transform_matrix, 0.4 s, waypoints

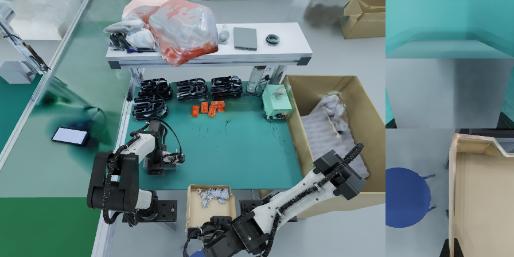R -77 -3 74, 11 36 -93, 99 -3 11, 2. L 189 207 17, -1 -2 -100, -100 0 1, 83. Camera -119 50 844, 51 1 -86, 0 -100 -2
right matrix: -0.010 0.993 0.114 -0.077 0.933 -0.032 0.359 -0.003 0.361 0.110 -0.926 0.074; gripper: 0.002
left matrix: 0.000 -1.000 -0.012 0.189 -1.000 0.000 -0.017 0.207 0.017 0.012 -1.000 0.017; gripper: 0.083

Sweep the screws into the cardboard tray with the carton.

right matrix: -0.032 0.998 0.060 -0.015 0.948 0.011 0.319 -0.019 0.318 0.067 -0.946 0.083; gripper: 0.000
left matrix: 0.000 -1.000 -0.002 0.190 -1.000 0.000 -0.018 0.209 0.018 0.002 -1.000 0.064; gripper: 0.084
